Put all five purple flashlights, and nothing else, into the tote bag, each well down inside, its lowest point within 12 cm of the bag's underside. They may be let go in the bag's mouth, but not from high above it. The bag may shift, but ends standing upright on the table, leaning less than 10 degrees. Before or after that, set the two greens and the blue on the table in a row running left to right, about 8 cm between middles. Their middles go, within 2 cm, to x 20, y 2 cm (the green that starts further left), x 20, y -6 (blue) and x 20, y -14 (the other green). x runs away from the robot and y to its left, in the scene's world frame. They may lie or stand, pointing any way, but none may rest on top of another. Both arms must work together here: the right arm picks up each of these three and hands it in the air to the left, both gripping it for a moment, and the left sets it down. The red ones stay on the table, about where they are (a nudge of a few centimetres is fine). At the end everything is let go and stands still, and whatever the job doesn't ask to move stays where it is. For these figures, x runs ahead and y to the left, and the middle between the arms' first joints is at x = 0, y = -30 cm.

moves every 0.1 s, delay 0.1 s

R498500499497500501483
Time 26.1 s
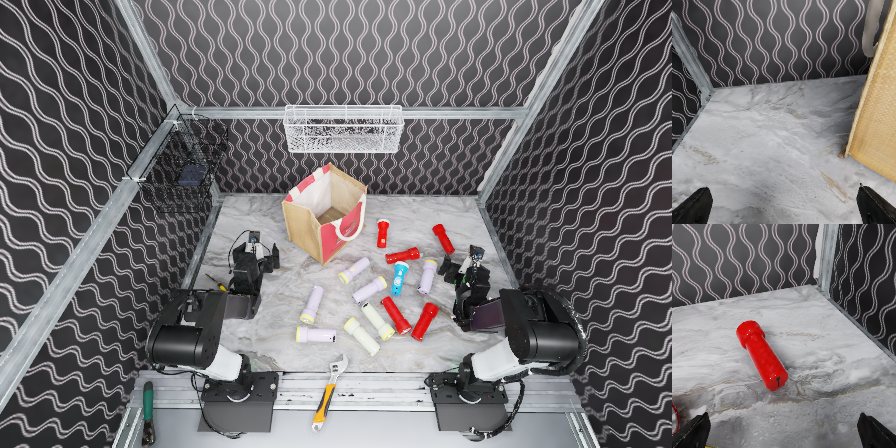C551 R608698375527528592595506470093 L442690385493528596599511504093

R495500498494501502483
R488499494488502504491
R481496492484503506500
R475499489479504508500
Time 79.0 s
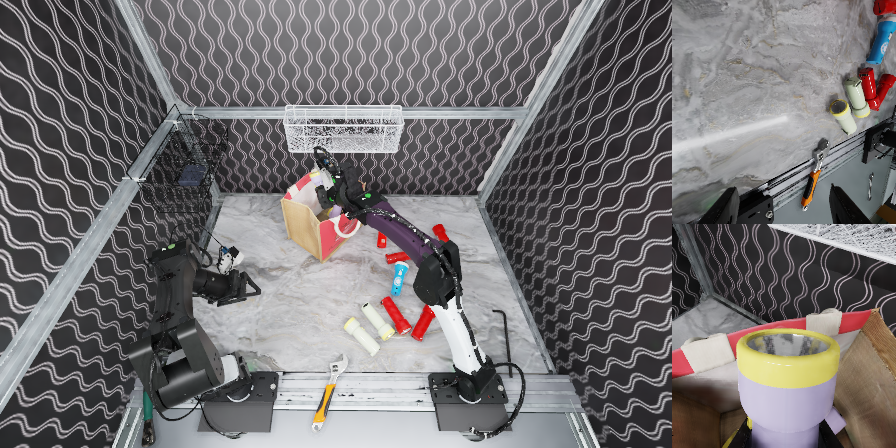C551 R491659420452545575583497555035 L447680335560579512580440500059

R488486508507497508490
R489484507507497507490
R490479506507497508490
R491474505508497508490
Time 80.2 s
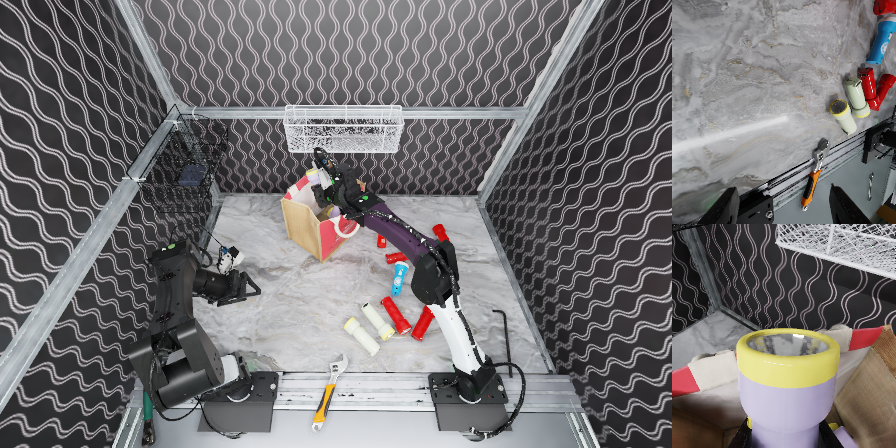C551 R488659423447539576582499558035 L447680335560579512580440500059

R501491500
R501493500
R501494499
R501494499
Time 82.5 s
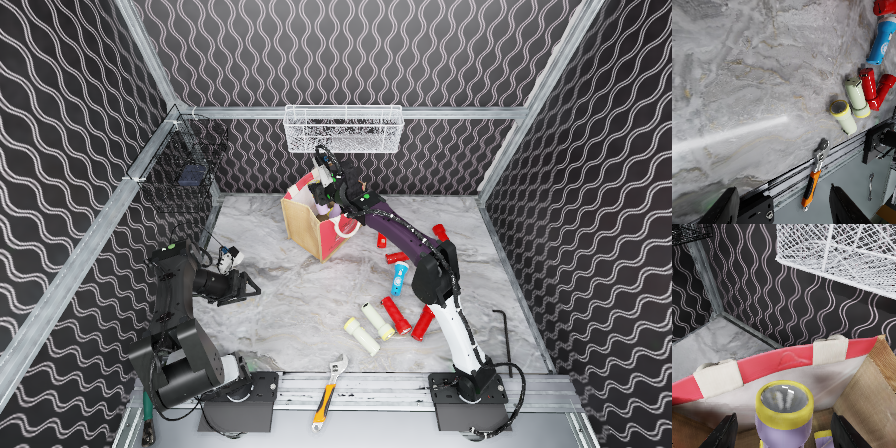C551 R488656423446536576582500558060 L447680335559579512580440500059

R499506500
R499508501
R502499498
R504490494
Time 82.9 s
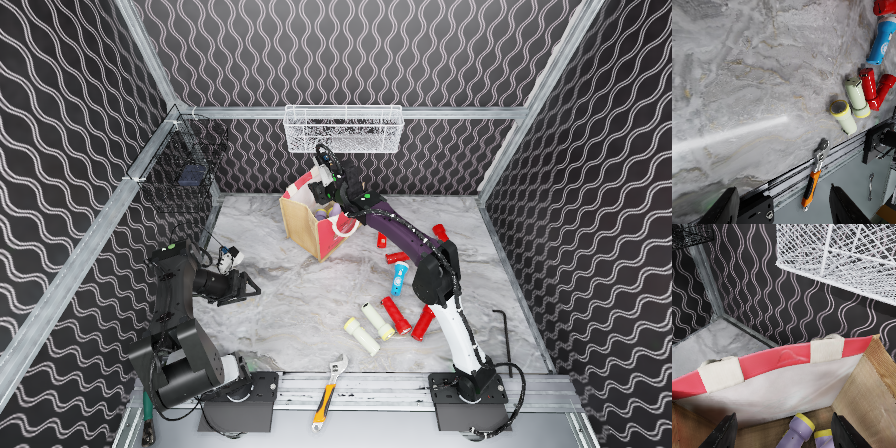C551 R488655423446536576582500558060 L447680335559579512580440500059

R515480483497502499500
R526470473494503499500
R533472468488507499500
R534478469484511500500
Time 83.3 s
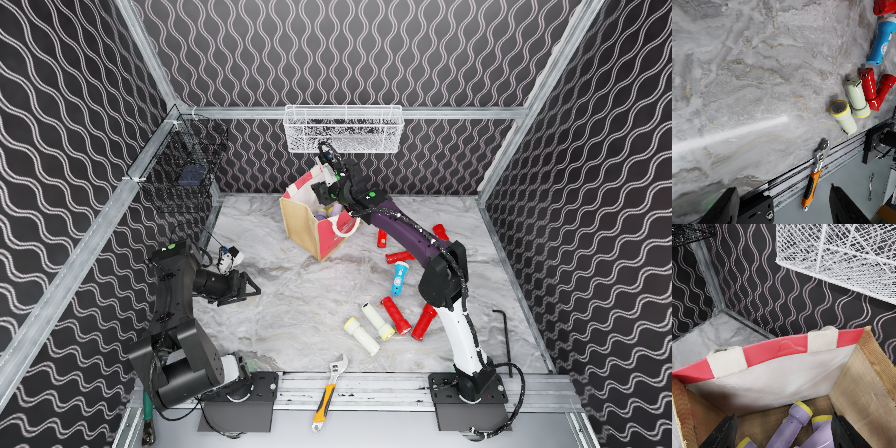C551 R492650417447540575582500557060 L447680335560579512580440500059

R534499471479514499510
R536518473474515497510
R538527472472516496506
R540526470473516495500
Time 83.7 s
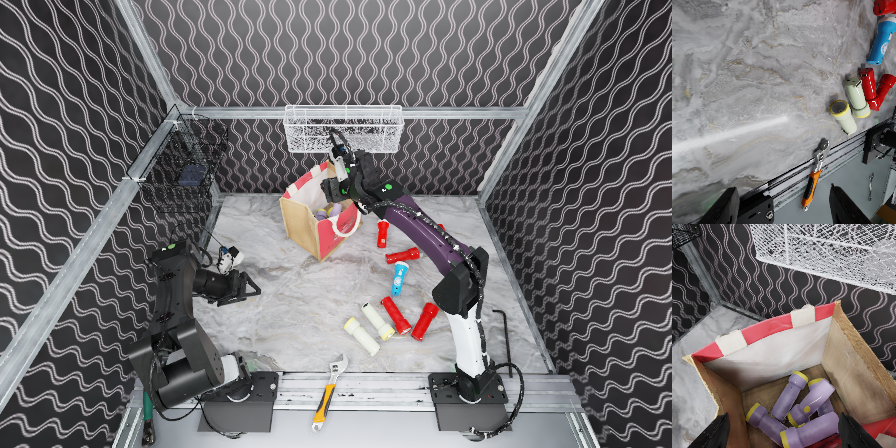C551 R502645409455552573588510547069 L447680335560579512580440500059

R530516476481512497500
R532512476483512497500
R535514476483513497500
R531515480485512497500
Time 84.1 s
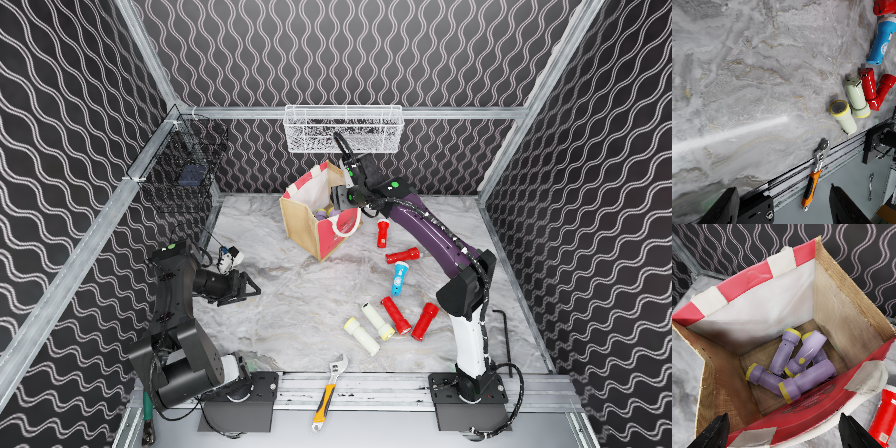C551 R510650401464566565592515535070 L447680335560579512580440500059

R533523478483513496500
R534529476481513495500
R530528478482512495500
R533529477482512495500
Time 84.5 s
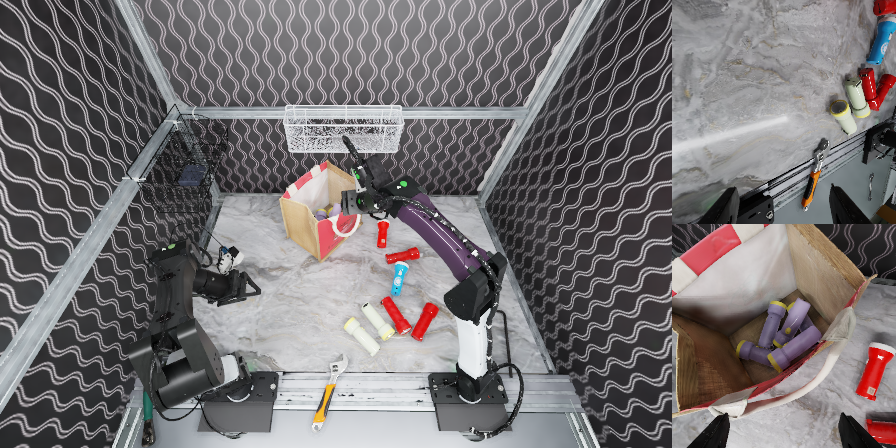C551 R518654395471576559596518523070 L447680335560579512580440500059

R534529476482513495500
R532527476484512495500
R532527476484512495500
R532530475483512495500
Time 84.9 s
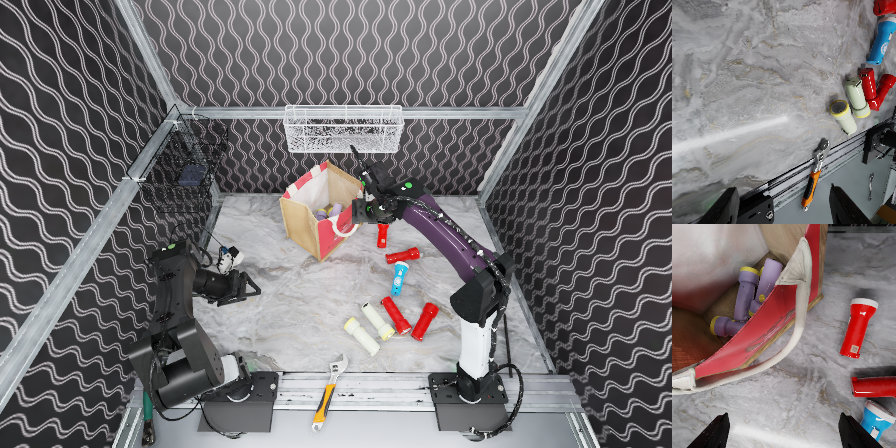C551 R526661388480585549598517510070 L447680335560579512580440500059

R531529476484512495500
R532531475483512495500
R531532473483512495500
R529530474483511496500
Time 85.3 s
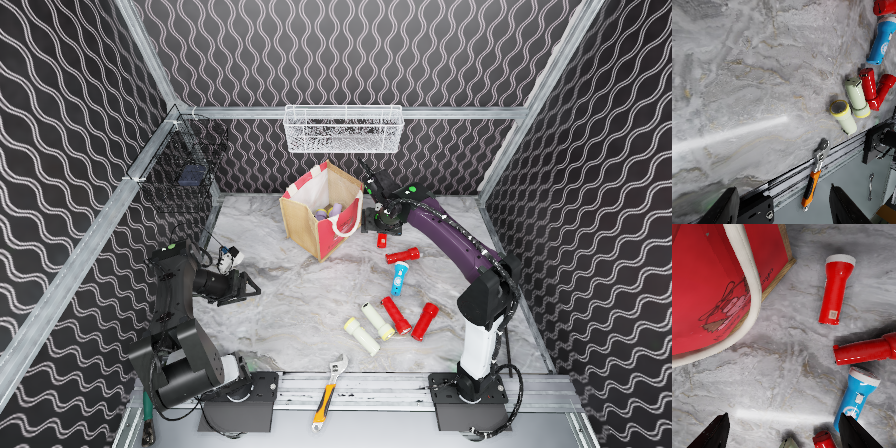C551 R535669382488591539599514497070 L447680335560579512580440500059

R530531474483512496500
R530533473483512496500
R529533473483512495500
R528534473483512495500
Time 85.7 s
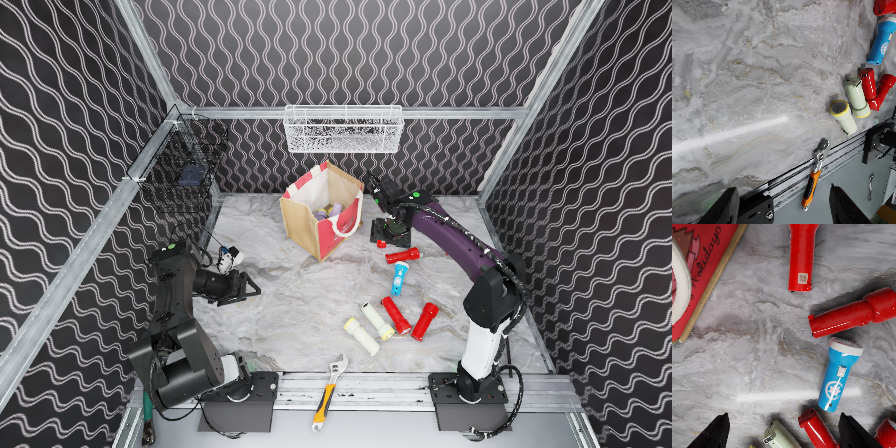C551 R543679376495596527598510484070 L447680335560579512580440500059

R527534474483513495500
R527533474484513495500
R527535475487510496500
R526536476490508497500
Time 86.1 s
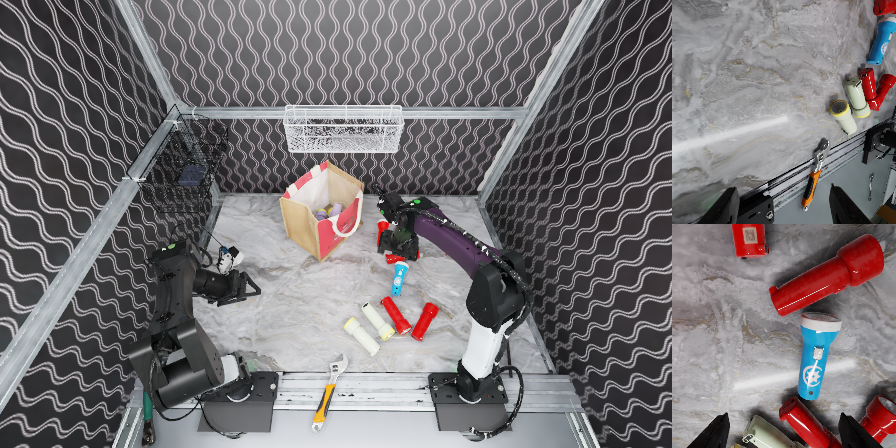C551 R551689370501599514596503472070 L447680335560579512580440500059

R524537479492506498500
R517538488495504499500
R511540494497502500500
R507537497
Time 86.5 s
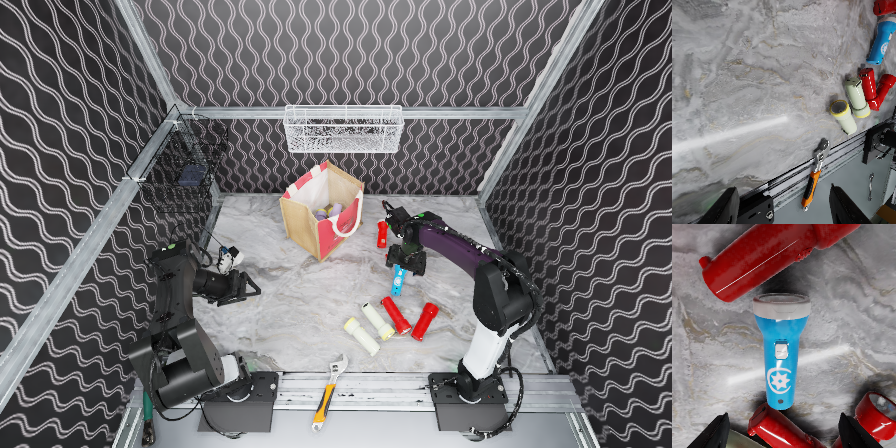C551 R558701363504600506594498467070 L447680335560579512580440500059

R504533500
R502529502
R501527501
R502527500496500498500
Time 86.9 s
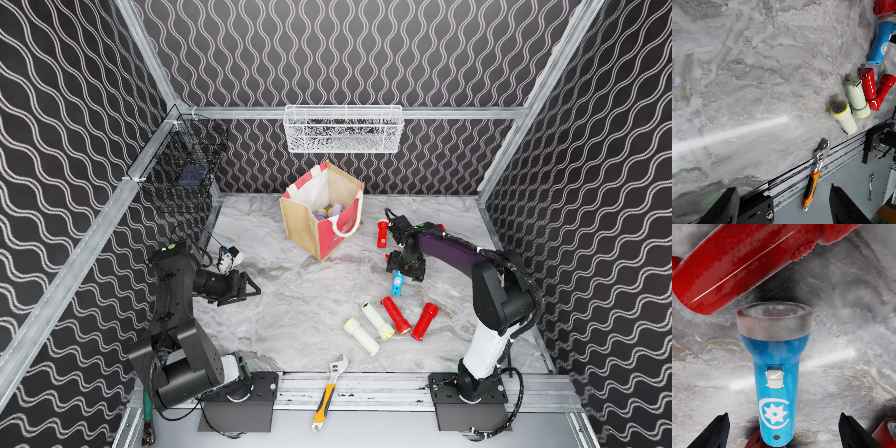C551 R559709364502600509594502466070 L447680335560579512580440500059

R502527499495500497500
R503525498494500497500
R504523497494500497500
R505521495493500496500
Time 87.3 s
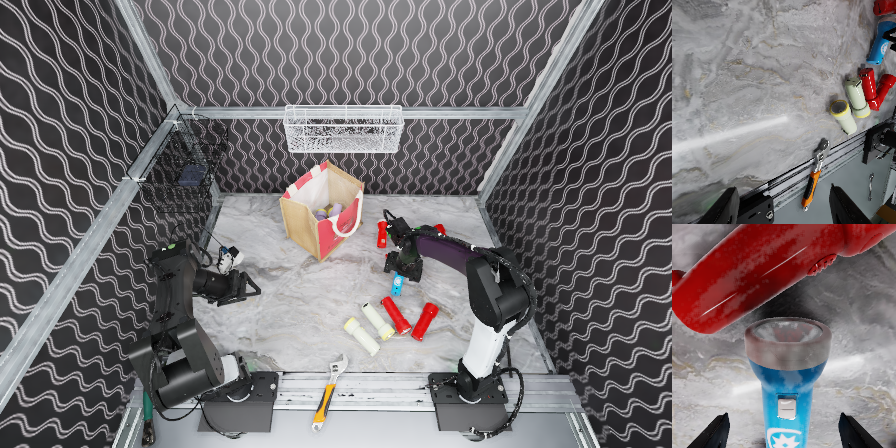C551 R558713367501599511594503466070 L447680335560579512580440500059

R505521494493500496500
R505521495492500496500
R505519495493500496500
R505516495493500497500
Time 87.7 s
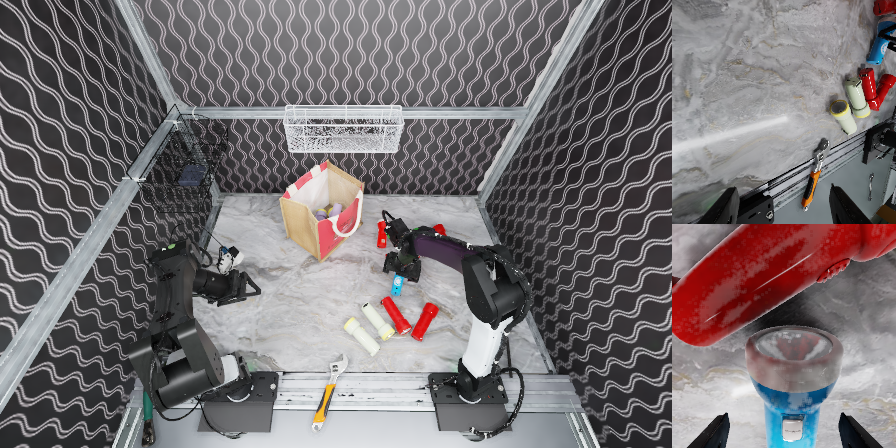C551 R558715367501599511594503466070 L447680335560579512580440500059

R505513495494500497500
R505511494494500497500
R504511494494499497500
R504511493494499497500
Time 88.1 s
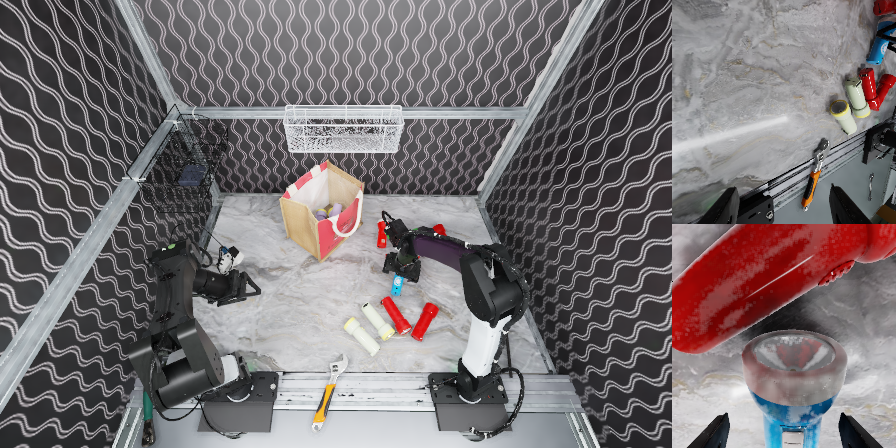C551 R558716368501599511594503465070 L447680335560579512580440500059

R504511493494499497500
R504509494494500497500
R503505495496500498500
R503501497
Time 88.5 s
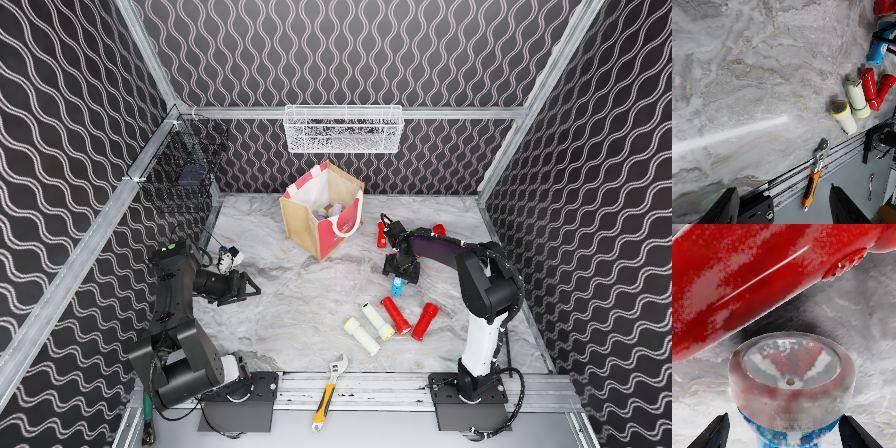C551 R558719367503600507594500466070 L447680335560579512580440500059

R502499498
hold
hold
hold
